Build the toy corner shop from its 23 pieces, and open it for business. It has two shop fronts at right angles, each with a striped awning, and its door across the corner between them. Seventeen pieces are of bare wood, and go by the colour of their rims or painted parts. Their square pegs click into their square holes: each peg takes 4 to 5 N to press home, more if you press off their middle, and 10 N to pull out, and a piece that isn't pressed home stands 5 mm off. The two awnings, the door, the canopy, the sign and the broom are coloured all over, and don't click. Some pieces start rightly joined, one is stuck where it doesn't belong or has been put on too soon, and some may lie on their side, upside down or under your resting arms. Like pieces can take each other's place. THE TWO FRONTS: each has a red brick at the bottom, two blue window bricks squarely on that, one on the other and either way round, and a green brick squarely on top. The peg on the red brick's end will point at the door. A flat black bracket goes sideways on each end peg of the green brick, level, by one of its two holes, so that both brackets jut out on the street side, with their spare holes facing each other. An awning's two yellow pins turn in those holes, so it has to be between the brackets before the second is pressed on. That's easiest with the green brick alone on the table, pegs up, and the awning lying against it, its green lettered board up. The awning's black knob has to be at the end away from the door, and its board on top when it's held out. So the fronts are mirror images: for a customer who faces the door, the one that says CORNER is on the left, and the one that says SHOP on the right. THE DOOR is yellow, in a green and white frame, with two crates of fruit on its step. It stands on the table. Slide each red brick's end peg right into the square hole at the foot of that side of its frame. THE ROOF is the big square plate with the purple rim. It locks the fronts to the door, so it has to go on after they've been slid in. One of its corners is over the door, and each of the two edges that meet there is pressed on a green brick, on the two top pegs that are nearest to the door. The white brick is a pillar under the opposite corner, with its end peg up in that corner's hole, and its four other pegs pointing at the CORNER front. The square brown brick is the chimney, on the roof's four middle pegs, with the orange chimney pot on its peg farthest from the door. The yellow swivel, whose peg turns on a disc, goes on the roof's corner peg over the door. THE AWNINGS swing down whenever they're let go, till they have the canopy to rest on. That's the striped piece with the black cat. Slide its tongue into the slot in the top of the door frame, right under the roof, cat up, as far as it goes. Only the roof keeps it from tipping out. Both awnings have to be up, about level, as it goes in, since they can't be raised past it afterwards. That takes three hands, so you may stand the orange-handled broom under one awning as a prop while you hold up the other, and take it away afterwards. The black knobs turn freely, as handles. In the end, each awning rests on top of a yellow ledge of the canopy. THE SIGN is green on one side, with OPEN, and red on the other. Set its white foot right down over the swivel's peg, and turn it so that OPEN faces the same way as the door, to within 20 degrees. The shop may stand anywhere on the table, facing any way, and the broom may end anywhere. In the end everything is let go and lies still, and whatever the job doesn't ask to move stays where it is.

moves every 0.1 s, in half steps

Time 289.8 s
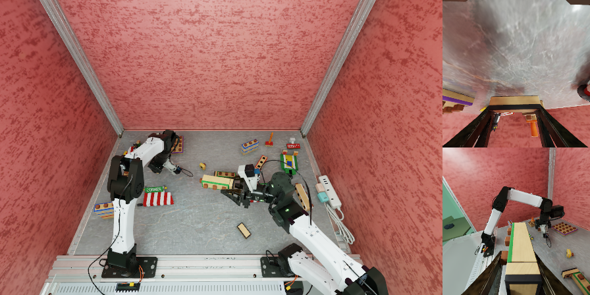C550 R503652332402504521521517596042 L419716393459591510468496405063

L500524503
L500524500
L500526497
L500524497
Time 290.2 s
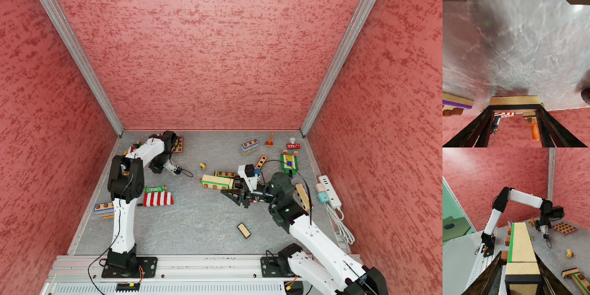C550 R503652332402504521521517596042 L419718393459591511468497405063

L498524499
L500524500
L498522499
L500518497
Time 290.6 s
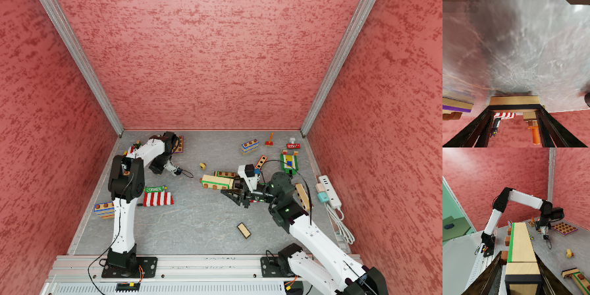C550 R503652332402504521521517596042 L419720393459591511468497405063

L500514497
L500512497
L500512497
L500512497
L500512497
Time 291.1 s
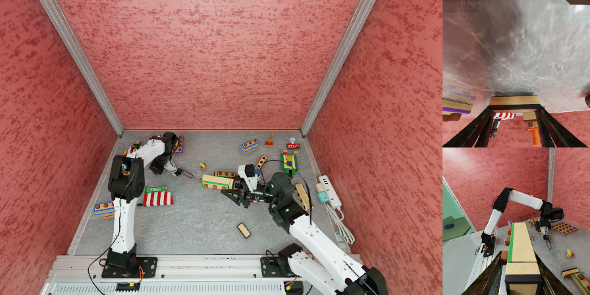C550 R503652332402504521521517596042 L419720393459591511468497405063

L500510497
L500506500
hold
hold
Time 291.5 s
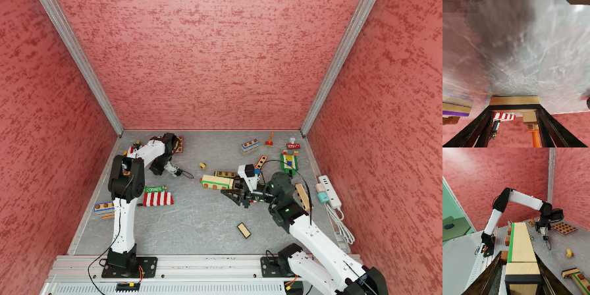C550 R503652332402504521521517596042 L419721393460591511468497405063

hold
hold
L500500497500500500528
L498500499500500500528
